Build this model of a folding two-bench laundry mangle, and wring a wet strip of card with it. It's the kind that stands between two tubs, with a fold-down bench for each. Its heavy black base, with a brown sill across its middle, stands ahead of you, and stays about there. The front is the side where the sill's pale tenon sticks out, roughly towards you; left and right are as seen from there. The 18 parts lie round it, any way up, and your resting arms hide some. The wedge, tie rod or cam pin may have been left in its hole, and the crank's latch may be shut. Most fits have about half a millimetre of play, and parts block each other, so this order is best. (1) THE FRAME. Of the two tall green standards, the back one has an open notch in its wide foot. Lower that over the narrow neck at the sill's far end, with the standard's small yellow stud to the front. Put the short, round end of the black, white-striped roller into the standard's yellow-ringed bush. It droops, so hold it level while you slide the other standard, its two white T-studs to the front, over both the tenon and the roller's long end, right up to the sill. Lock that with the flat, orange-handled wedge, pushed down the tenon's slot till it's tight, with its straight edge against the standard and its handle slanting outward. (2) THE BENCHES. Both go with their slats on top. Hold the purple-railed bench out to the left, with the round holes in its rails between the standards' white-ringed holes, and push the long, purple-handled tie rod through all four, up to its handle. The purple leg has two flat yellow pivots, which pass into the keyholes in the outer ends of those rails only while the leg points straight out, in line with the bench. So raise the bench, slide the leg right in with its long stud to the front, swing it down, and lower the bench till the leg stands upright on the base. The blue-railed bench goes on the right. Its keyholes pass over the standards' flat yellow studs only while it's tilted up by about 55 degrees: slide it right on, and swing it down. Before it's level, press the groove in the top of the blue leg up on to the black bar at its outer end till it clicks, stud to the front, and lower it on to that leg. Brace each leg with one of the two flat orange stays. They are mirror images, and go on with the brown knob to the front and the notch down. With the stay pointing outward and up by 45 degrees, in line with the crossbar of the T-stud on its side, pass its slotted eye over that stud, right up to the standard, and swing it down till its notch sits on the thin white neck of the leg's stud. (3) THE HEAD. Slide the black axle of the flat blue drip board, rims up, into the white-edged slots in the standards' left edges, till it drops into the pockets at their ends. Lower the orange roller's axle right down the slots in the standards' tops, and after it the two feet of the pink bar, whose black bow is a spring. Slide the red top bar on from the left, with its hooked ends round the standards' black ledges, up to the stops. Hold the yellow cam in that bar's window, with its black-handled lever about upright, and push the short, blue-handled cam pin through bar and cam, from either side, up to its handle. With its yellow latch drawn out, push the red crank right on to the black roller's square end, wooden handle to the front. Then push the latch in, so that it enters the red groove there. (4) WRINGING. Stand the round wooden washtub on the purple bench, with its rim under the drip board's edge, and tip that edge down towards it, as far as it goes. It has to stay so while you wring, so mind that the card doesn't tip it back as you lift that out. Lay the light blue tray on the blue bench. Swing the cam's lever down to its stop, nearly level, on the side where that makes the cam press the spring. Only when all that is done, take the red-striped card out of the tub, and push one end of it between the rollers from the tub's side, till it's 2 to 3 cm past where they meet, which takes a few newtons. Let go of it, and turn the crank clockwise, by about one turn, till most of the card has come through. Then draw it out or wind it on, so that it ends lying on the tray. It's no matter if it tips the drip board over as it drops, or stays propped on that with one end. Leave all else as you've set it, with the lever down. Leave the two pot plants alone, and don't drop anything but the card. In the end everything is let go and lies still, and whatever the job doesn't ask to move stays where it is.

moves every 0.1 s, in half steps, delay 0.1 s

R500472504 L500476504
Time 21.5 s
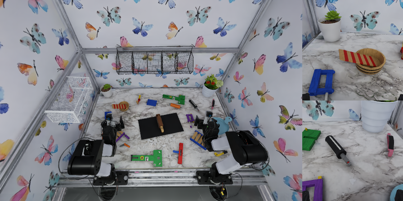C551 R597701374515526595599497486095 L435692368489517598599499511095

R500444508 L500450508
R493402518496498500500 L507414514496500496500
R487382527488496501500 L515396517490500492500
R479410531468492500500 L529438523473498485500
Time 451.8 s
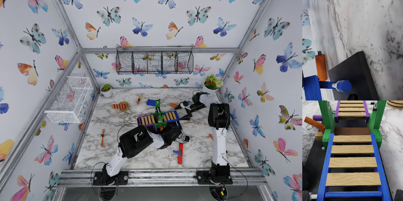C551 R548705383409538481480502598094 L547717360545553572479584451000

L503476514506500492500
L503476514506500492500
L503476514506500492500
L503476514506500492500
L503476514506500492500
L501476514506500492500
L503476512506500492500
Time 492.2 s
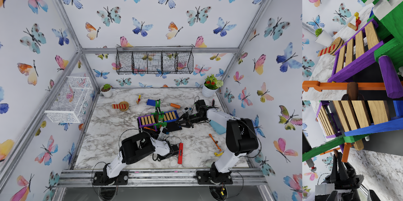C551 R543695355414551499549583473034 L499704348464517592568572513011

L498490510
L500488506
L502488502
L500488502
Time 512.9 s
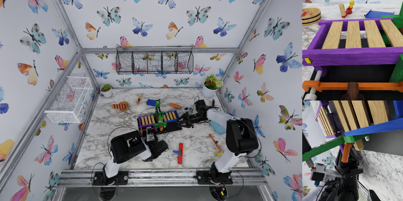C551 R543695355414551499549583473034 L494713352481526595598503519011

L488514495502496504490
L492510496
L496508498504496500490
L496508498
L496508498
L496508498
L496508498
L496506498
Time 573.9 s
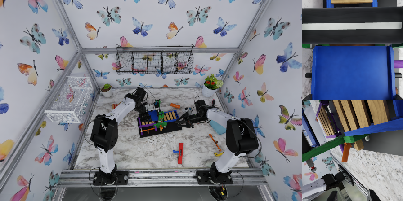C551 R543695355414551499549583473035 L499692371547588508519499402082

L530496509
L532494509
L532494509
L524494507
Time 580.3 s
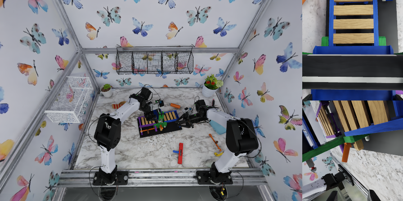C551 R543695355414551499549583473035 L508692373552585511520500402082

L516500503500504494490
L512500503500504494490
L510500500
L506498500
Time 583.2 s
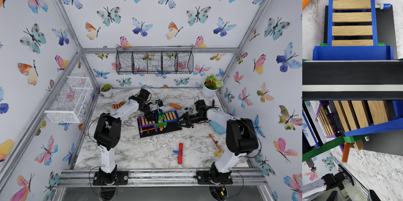C551 R543695355414551499549583473035 L509693373560579509518498402082

L486526493498496498490
L486528493500496498490
L486528493500494498490
L486528493500494498490
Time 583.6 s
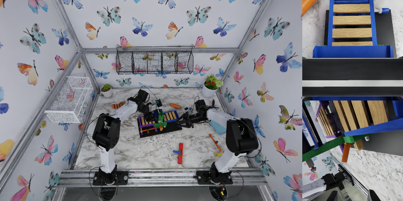C551 R543695355414551499549583473035 L509694373565575510518498402082

L486528493498494498490
L486528493498494498490
L486528493498494498490
L486528495498494498490
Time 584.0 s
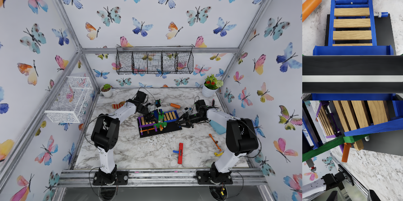C551 R543695355414551499549583473035 L509694373569571511518498402082

L486528495498494500490
L486528493498494500490
L486528493498494502490
L486528493496494504490
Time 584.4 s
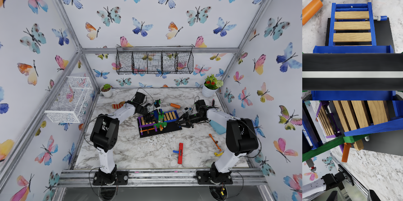C551 R543695355414551499549583473035 L509694373573568512518498402082

L490518498500496504490
L494508502502496502490
L494508502
L494508502
L494508500
L494508502
L494508500
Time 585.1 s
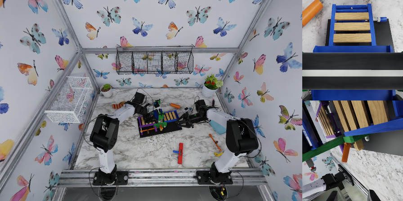C551 R543695355414551499549583473035 L509694373574567512518498402082

L494508500
L494508502
L494506502
L494506500
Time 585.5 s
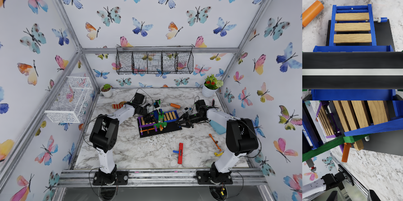C551 R543695355414551499549583473035 L509694373574566513518499402082

L494506500
L494506500
L494506502
L494506500
L494506500
L494506500
L494504500
L494504502
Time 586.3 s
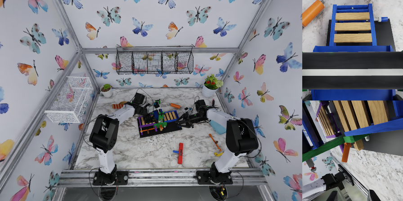C551 R543695355414551499549583473035 L509695373574566514518500402082

L494504502
L496504502
L496504502
L496504502
L496504502
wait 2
L500502500500500500514
L500502498500500500513
L500502498500500500512
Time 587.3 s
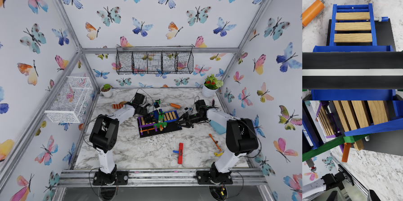C551 R543695355414551499549583473035 L508695373572568513519499402088

L506492504
R504500506508494492500 L500472506506504492500
R505500514517488483500 L490462502506504492500
R506492534529484475500 L474446501506504492500
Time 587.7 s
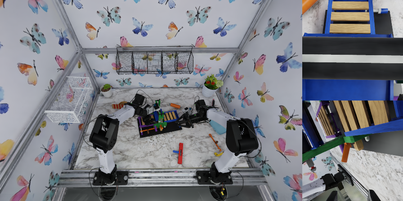C551 R543694356414552499550583475035 L507697372571570512520497402093

R508488548535480472500 L464430500508504492500
R508486552537476470500 L476434501508504490500
R510488549535474470500 L494446502508506490500
R512488545534474468512 L508460500508508490500
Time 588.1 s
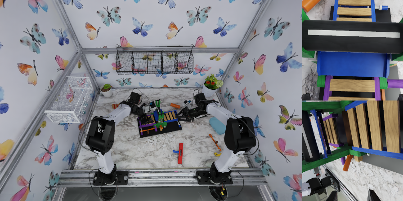C551 R544690365420560503560580496035 L501693371570570513522497402093

R512488541534474466512 L510468502508508490500
R512486537534472466507 L510468504508506490500
R514486535534472466500 L510468506508506490500
R516486535532470465500 L508468506508506492500
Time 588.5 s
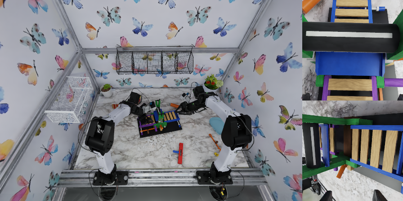C551 R546685373429570507570569518046 L501692371571570512520497402093

R518486535532470463500 L506474508508504494500
R518490537532470463500 L502484504504502496500
R518492537534468464500
R518506541534468464500
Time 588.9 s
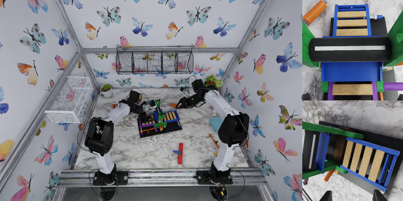C551 R547680380438578512575553540046 L502688371573567513518500402093

R518518545534468464500 L500504502
R518538547532468461500 L500504502
R518548549532468461500 L500504502
R518554553532468461500 L500504500
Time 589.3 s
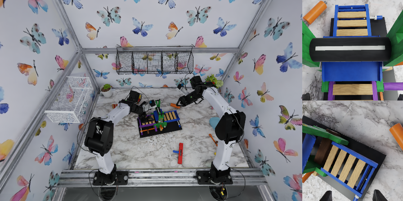C551 R550681386449584516573533559046 L502688372574566513518500402093

R517554559532468461500
R515552563534466462500
R515550565534466460500
R515548563532466459500 L500504502
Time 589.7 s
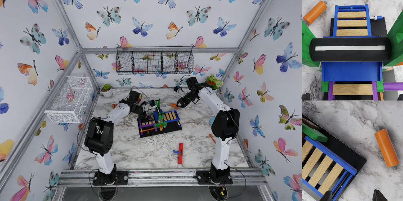C551 R552688392459589519568516572046 L502688372574566513518500402093

R515546563532466459500
R515546561530466461500
R515548559528468461500
R511546557526470463500
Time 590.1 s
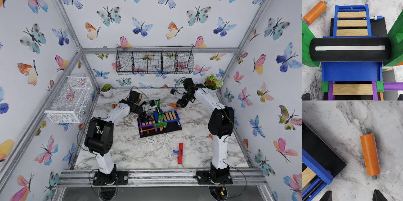C551 R554697400472593525553493584046 L502688372574566513518500402093

R507544554522474467500
R506530544517480475500 L500504500
R502526538513488483500 L500504500
R501524528510494490500 L500504500
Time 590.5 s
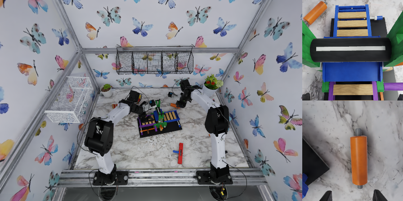C551 R555703405481594529540480589046 L502688372574566513518500402093

R499524526508498492500 L500504500
R497526522506498494500 L500504500
R497534516 L500504500
R497536514 L500504500
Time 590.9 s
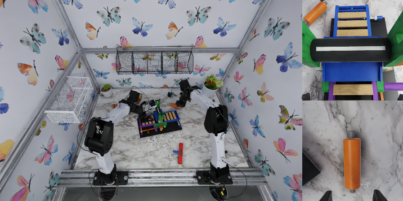C551 R555704408483593532538476589046 L502688372574566513518500402093

R497536512 L500504500
R498534510 L500504500
R498530506 L500504500
R498528504
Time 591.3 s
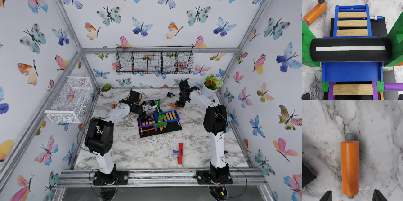C551 R555706409482593533538476589046 L502688372574566513518500402093

R500526502
R500526502496500494500
R500526500496500494500
R500524500496500494500
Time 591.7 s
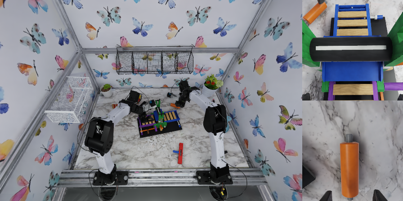C551 R555707410483593533537475589046 L502688372573567513518499402093

R500514502
hold
R502496504
R500494504
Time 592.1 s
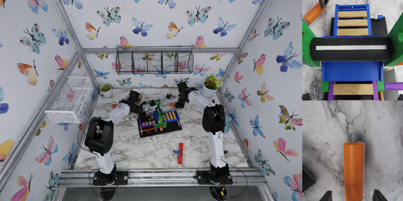C551 R555710409485594531537476590046 L502688372573567513518499402093

R500496502
hold
hold
hold
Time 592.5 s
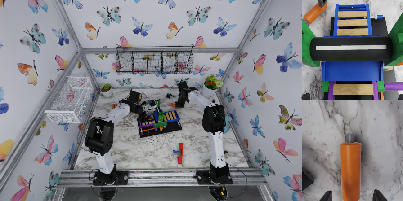C551 R555709410485594532537475590046 L502688372573567513518499402093

hold
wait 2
R496518506
R492534510500498502500
R489546516
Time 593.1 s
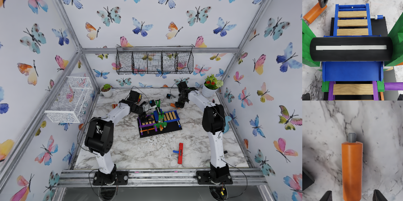C551 R555711410485594531537476590046 L502688372573567513518499402093

R487548519
R487536519
R487520519506500504500
R487504515506500504500
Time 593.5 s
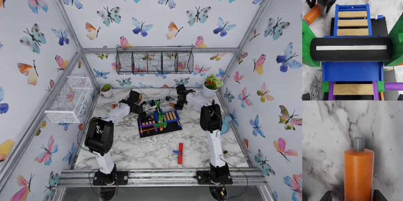C551 R554719411486595529536478591046 L502688372573567513518500402093

R489496514506500504500
R492498510506500504500
R494498508
R494498506
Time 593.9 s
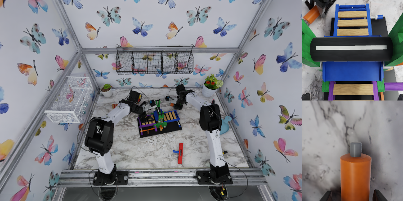C551 R553719412485594531536476590046 L502688372573567513518500402093

R494500502
R496502498
R496502494498500502493
R498502494498500502493
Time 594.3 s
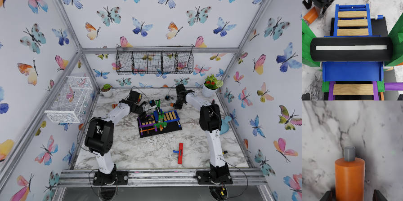C551 R553719413485593533536475590045 L502688372573567513518500402093

R498500496
hold
hold
hold
